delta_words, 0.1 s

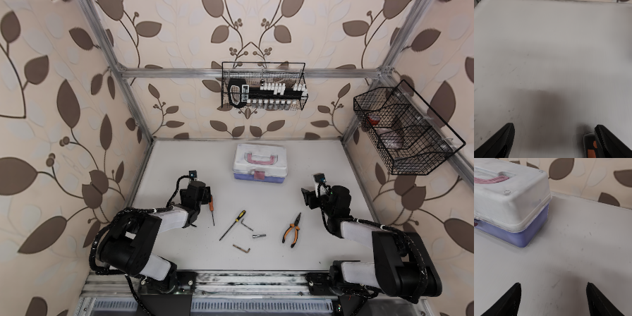R 314 783 473, -21 43 88, 96 -8 27, 66. L -188 813 483, -10 61 79, 99 2 12, 80. Camera 885, -1 77 64, 100 1 0

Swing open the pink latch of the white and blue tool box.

R left 13 up 21 away 12 tipaway 1 ccw 7 tipright 2 close 2 L right 32 up 17 away 4 tipaway 1 close 1
